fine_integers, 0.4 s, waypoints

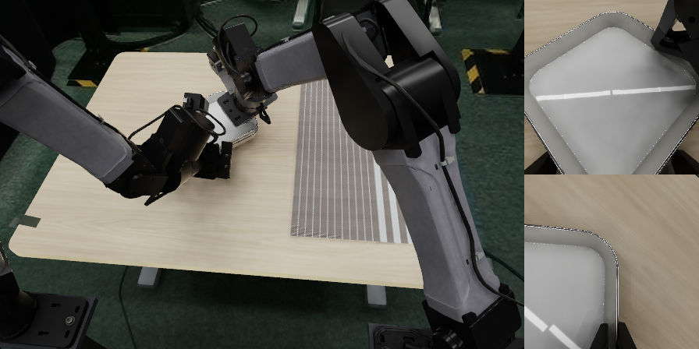R 461 30 35, 58 24 -78, 62 -75 22, 9. L 348 94 24, 81 -7 -59, -9 -100 -1, 92. Camera -127 -99 567, 61 11 -79, 11 -99 -5
46132,3029,3528,-27376,-11055,-10401,864,34794,9358,2391,27676,-1350,14100,9200

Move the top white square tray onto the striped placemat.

45493,3363,7128,-26482,-9891,-9014,0,34993,9379,2391,27610,-1338,14030,9200
